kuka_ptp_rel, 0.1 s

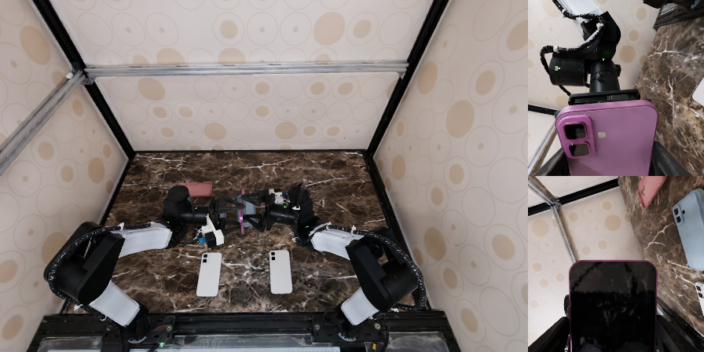R joints 29 89 38 39 -41 99, 307 -7 200, 32 94 -15, -33 -4 -94, 77. L joints -24 93 38 47 65 79, 268 10 212, -1 -100 -5, -30 5 -95, 71. Camera -133 -62 885, 64 0 -77, -1 -100 0

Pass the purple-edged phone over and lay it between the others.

R: PTP_REL {A1 -0.04, A2 0.07, A3 -0.09, A4 0.23, A5 -0.03, A6 0.06}
R: GRIP(94.6)
L: PTP_REL {A1 0.00, A2 0.02, A3 -0.03, A4 0.12, A5 0.00, A6 -0.01}
L: GRIP(59.0)
